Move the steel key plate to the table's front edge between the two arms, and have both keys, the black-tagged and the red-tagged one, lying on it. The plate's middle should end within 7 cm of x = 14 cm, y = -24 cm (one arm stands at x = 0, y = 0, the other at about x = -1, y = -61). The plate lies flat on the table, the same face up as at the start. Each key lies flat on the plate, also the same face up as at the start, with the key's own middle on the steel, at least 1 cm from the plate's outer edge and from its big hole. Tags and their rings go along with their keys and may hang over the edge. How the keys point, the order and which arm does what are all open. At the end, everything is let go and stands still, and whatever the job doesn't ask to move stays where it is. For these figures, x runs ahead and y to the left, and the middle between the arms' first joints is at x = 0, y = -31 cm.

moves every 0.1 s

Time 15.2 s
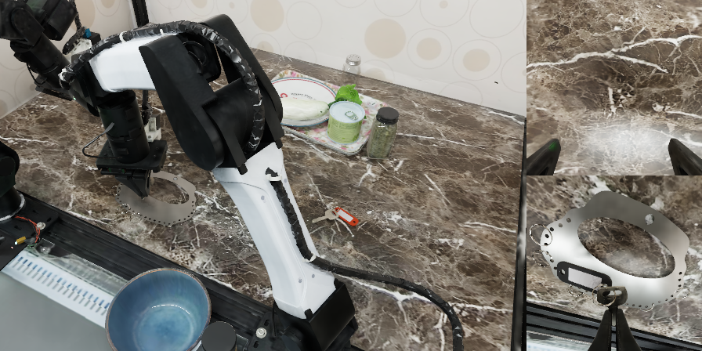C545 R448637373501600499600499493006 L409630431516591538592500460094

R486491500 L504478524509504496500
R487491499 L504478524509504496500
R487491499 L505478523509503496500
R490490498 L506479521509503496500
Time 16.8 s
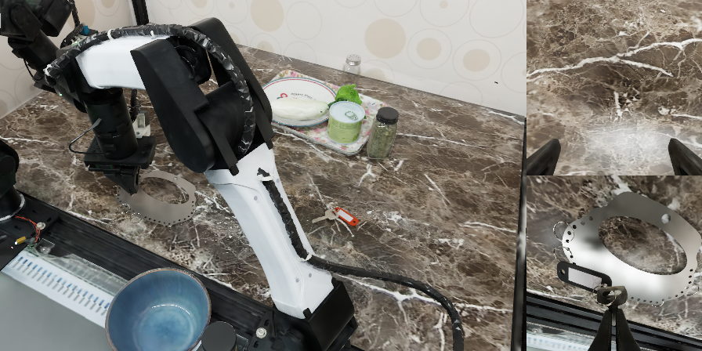C545 R443635373500600500600500494006 L407629433517591537591500458094

L500500500500500500500
L500500500
L499503497
L499503497
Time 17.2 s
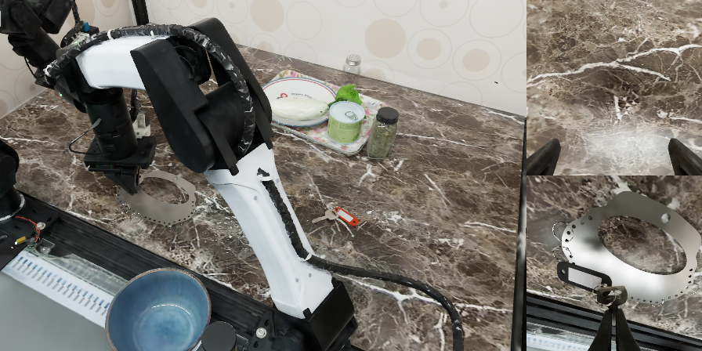C545 R443635373500600499600499494006 L408628434518591538591500458094

L499502497
L499501498
L499501498
R497509502 L499501498
R495517504500499500500 L498501498
R494524504 L498501498
R493526504501498501500 L499501498
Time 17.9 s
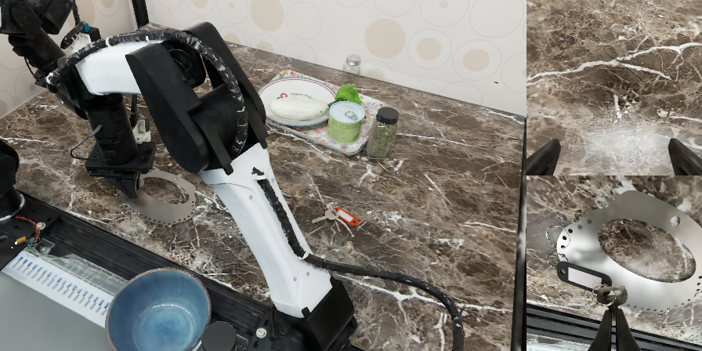C545 R442640373501600499600498494006 L407629434518591538591500458094

R495523503 L499501498
R498522501
R499520500
R500517500
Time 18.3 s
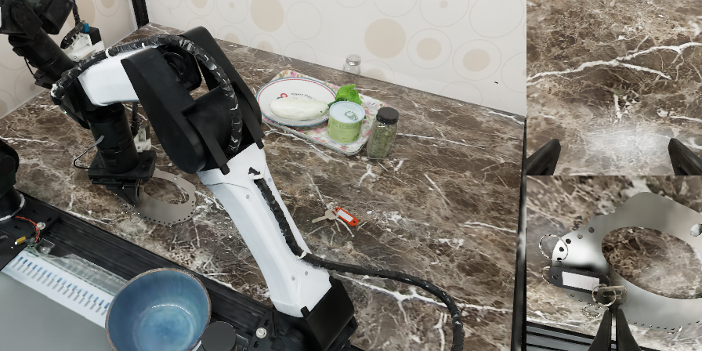C545 R442644374501600499600499494006 L407629434518591538591500458094

R500512499
R500508499
R501507499500498500518
R501506498500498500518
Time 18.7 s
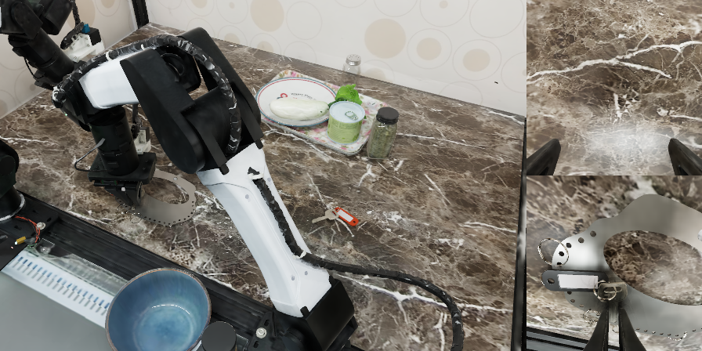C545 R441646374500600500600500494016 L407629434518591537591500458094

R502506498499498499511
R502506498
R502506497
R502505498
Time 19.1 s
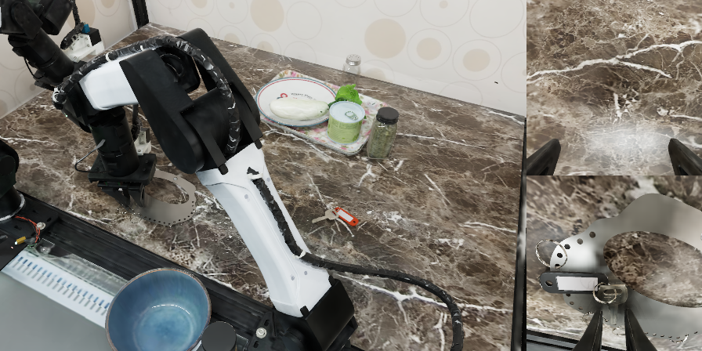C545 R441647374500600500600500494022 L407629434518591537591500458094

R502496498
R502488498
R505472498
R507459498
R521459497500502501500
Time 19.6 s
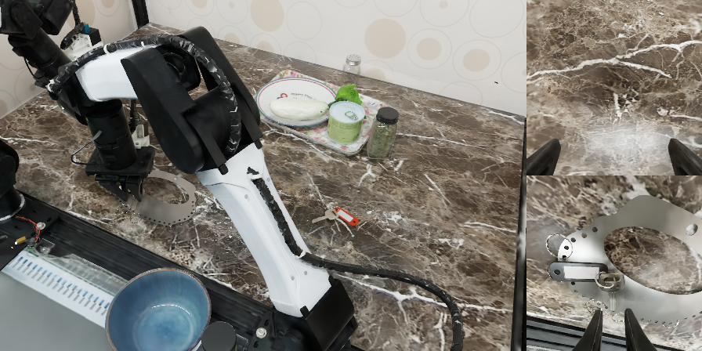C545 R441642374501600498600498494022 L407629434518591537591500458094

R535462495501506501500
R538468495501507501500
R544480497501512500500
R545491497501515500500
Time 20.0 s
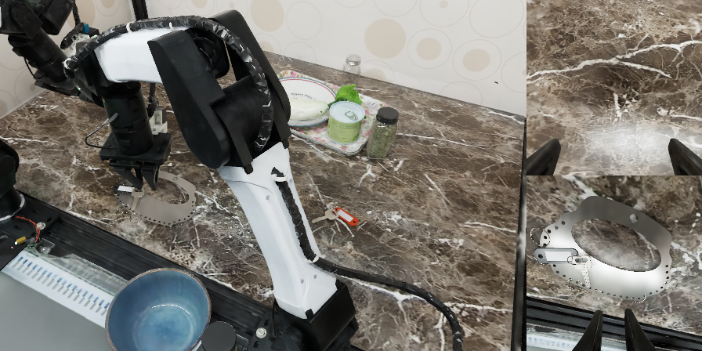C545 R450633373500600499599499489022 L407629434518591537591500458094

R542497496501516500500
R541495499502517501500
R539493503504519503500
R537493502504517503500
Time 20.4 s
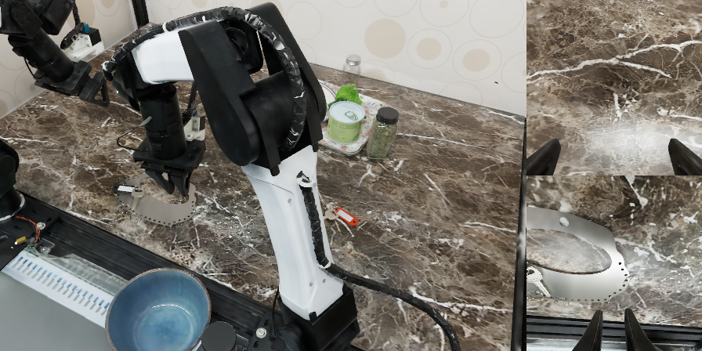C545 R466634371503600496595496470022 L407629434518591537591500458094

R539494501504518502500
R539495501504518502500
R537497500504517502500
R540497500504518502500
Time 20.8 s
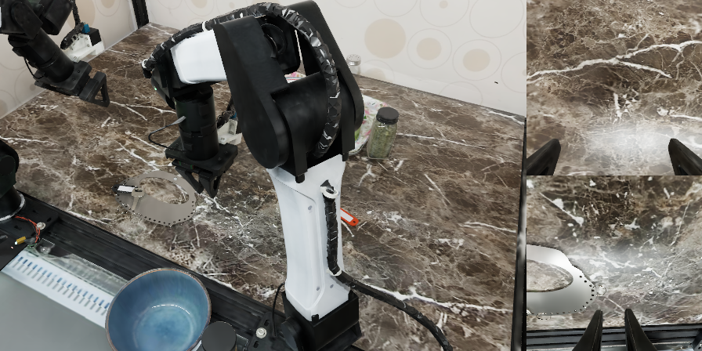C545 R478634370502600496588497453022 L407629434518591537591500458094

R541497500504518502500
R537497499504517501500
R539497499504517501500
R540498498503518501500
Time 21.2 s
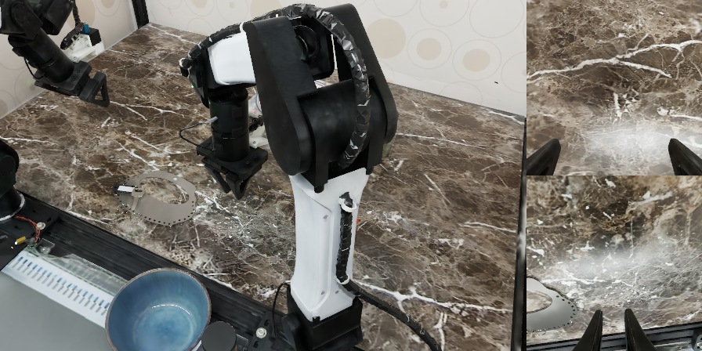C545 R490634369501600497578497438022 L407629434518591537591500458094

R538499497503516501500
R541499498503517500506
R541499497503517500506
R538499497503516500500
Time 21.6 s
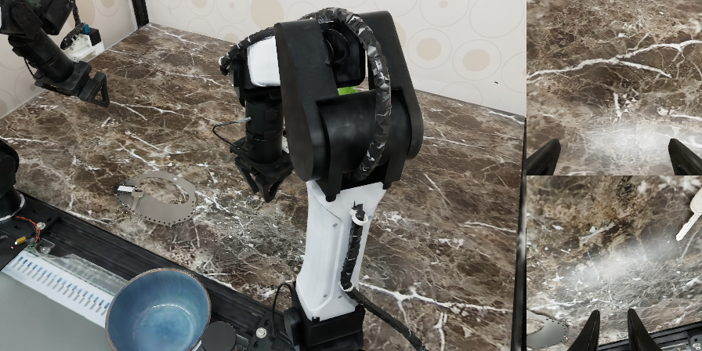C545 R503634369500600497565497424027 L407629433518591537591500458094

R540499496503517500500
R537499496503516500500
R535500496503515500500
R523499496503510500500
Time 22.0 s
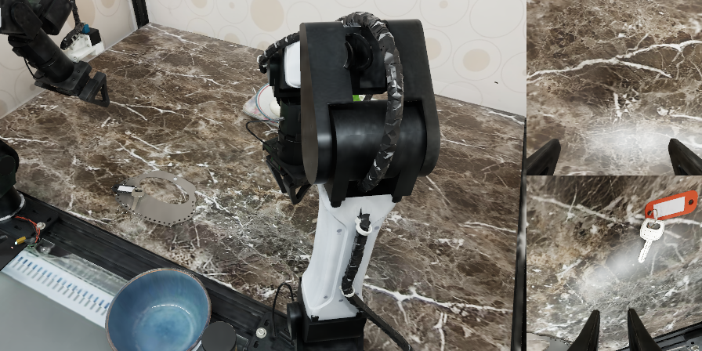C545 R514635368500600497551498414027 L407629433518591537591500458094

R519499496503509500500
R517499497503510500500
R518499497502511500500
R518500496502511499500
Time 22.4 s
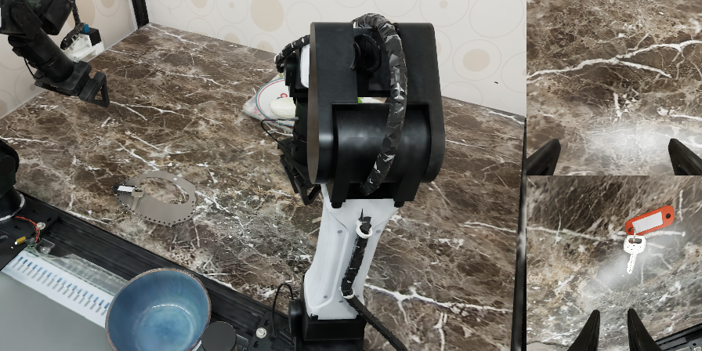C545 R519635368499600497542498409027 L407629433518591537591500458094

R514499496502509499500
R512500496502508499500
R512499496502508499500
R512499496502509499500
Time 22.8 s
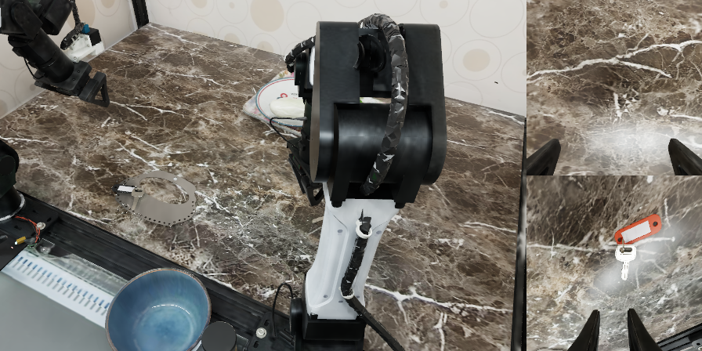C545 R522635368499600497535498406027 L407629433518591537591500458094

R513499496502509499500
R510499496502507499500
R507499496502504499500
R504499496502502499500
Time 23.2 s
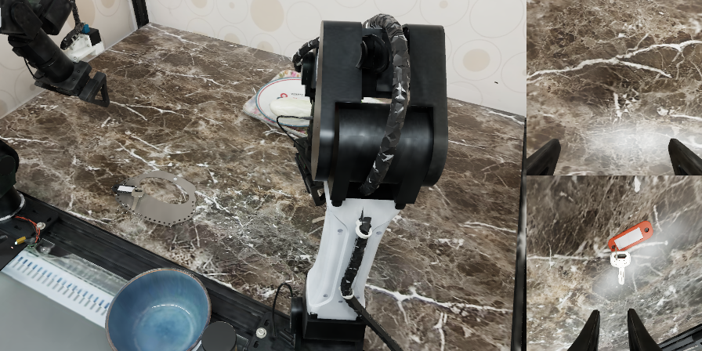C545 R524635368499600497529498404027 L407629433518591537591500458094

R504499496
R504499496
R504499496
R504499496
R504499496
R503499497
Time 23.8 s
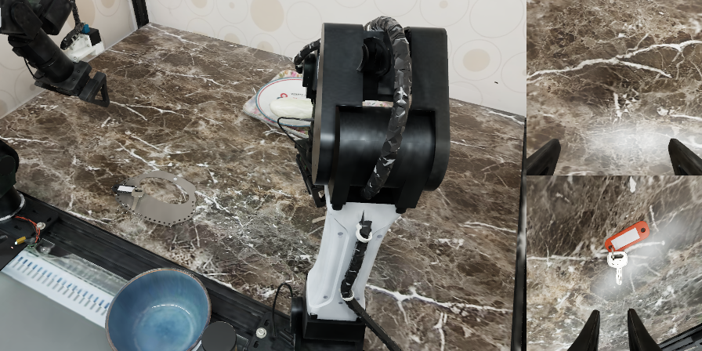C545 R525635367499600498529499404027 L407629433518591537591500458094

R502499499
hold
hold
hold
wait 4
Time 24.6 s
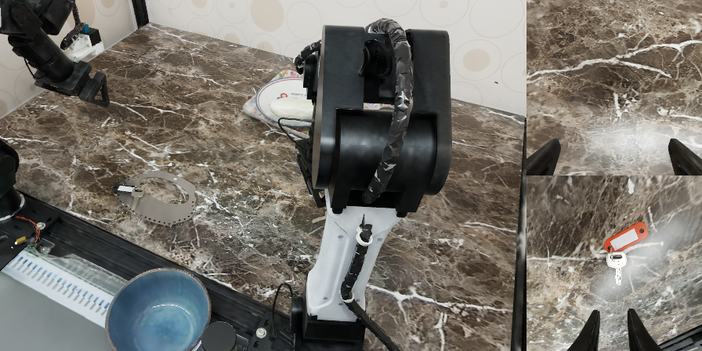C545 R525635367500600499528499404027 L407629433518591537591500458094

R503510499500498500500
R504519497500497500500
R504518497500496500500
R503518501501495500500
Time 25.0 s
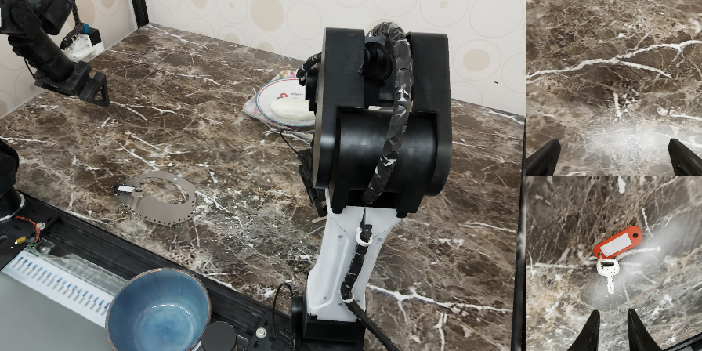C545 R526639365500600498529499404027 L407629433518591537591500458094

R502517505501494500500
R502519503501494500500
R501516502500495500500
R501514502499496500500
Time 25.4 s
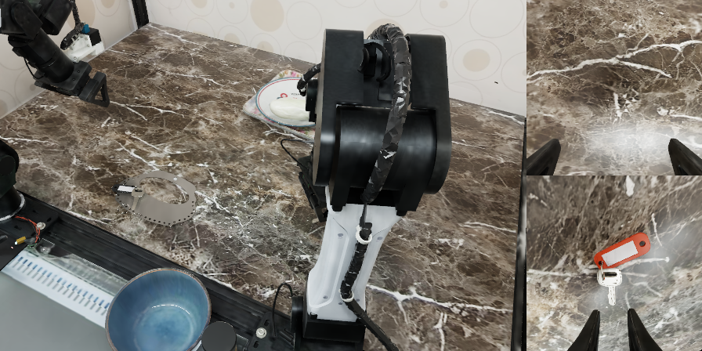C545 R526642365500600500531500405027 L407629433518591537591500458094

R500513503499497500500
R500515502499497500500
R500515500498497501500
R500514500498498501500
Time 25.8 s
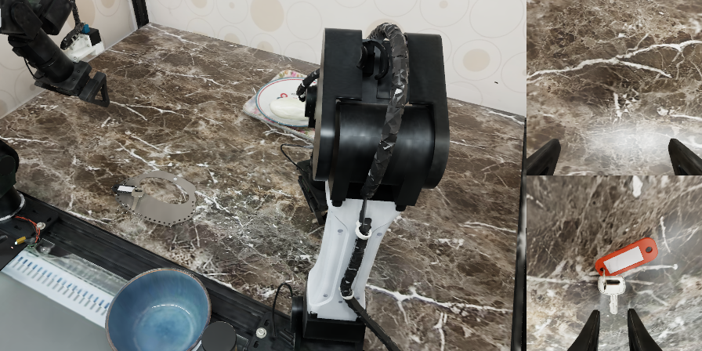C545 R526645366500600501532501405028 L407629433518591537591500458094

R500513501
R499511500
R499509499
R499507499
